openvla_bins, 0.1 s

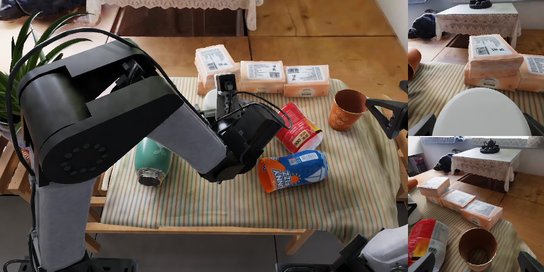R 353 -79 543, -47 -52 71, 87 -40 29, 92. L 31 -70 653, -18 -61 77, 98 -14 11, 90. Camera 562, -2 -59 -81

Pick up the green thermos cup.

128 128 128 128 128 128 254 128 133 118 127 128 129 254
